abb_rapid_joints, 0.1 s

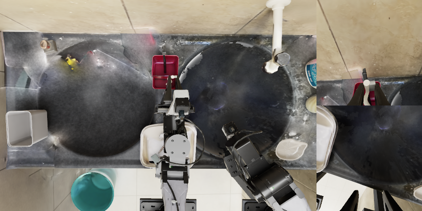R joints 35 94 75 -68 1 10, 249 -17 127, 5 2 -100, 42 -91 0, 38. L joints -2 89 43 38 -3 6, 468 183 227, 99 2 -14, 0 -99 -12, 16. Camera 436 214 873, -6 1 -100, 0 -100 -1
T_ROB_R: MoveAbsJ [34.8,93.9,75.2,-67.6,1.3,10.0], vmax, fine, tool0;
T_ROB_R: g_MoveTo 37.6;
T_ROB_L: MoveAbsJ [-2.2,88.5,43.0,38.2,-3.4,5.7], vmax, fine, tool0;
T_ROB_L: g_MoveTo 16.4;

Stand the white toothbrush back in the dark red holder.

T_ROB_R: g_MoveTo 38.3;
T_ROB_L: MoveAbsJ [-2.5,94.5,39.0,50.1,-4.4,6.7], vmax, fine, tool0;
T_ROB_L: g_MoveTo 11.6;
